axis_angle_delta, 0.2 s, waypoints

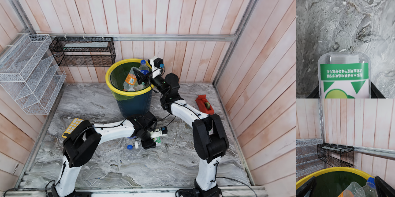R 504 -43 369, 70 66 27, 69 -73 -2, 90. L 272 -91 21, 7 -40 -91, -98 -19 1, 58. Camera -119 -50 874, 64 -2 -77, -2 -100 1

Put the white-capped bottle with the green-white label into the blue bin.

right position: -3.3 -3.0 2.1; rotation: 0.95 -0.22 -0.21 1.9; gripper: 9.1
left position: -0.2 0.5 5.2; rotation: -0.85 -0.22 0.48 3.1; gripper: 3.1
